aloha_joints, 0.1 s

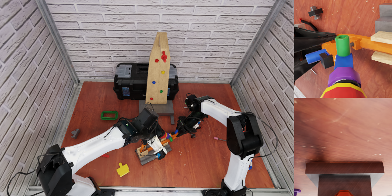R joints 18 112 80 -65 -36 78, 292 -109 74, -27 54 -80, -89 -45 0, 16. L joints -48 82 63 -30 8 109, 241 -5 172, 31 -58 -75, -22 72 -65, 35. Camera -116 65 887, 63 -1 -78, 1 -100 1
[-0.844, 1.432, 1.095, -0.526, 0.142, 1.894, 0.38, 0.314, 1.952, 1.404, -1.138, -0.629, 1.365, 0.17]

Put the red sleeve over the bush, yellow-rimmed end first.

[-0.844, 1.432, 1.095, -0.526, 0.142, 1.893, 0.34, 0.309, 1.952, 1.405, -1.134, -0.625, 1.367, 0.00]
